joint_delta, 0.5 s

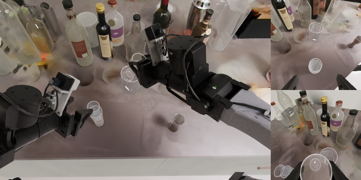R joints 38 79 66 -12 -1 9, 345 -28 269, 69 57 -44, 57 -81 -17, 45. L joints -36 48 46 -34 3 -4, 229 138 219, 62 -50 -60, -58 -81 7, 69. Camera 3 3 702, 49 -4 -87, -3 -100 3

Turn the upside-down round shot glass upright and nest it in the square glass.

R476643616482512393455 L488506437541477530499
